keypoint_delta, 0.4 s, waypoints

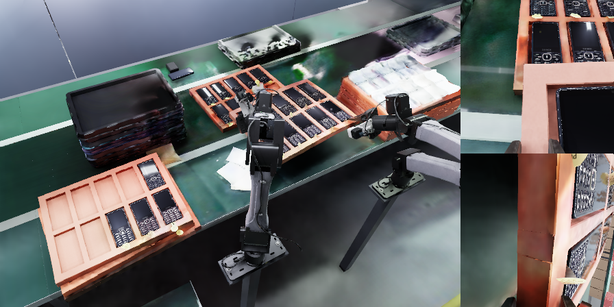R 477 872 938, -59 56 59, -32 -83 46, 33. L 43 877 957, -40 60 69, 86 -2 51, 20. Camera 1004, 0 75 67, 100 0 0

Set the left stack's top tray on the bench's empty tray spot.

R537536514525490526547546498 L558525513486510484522510504
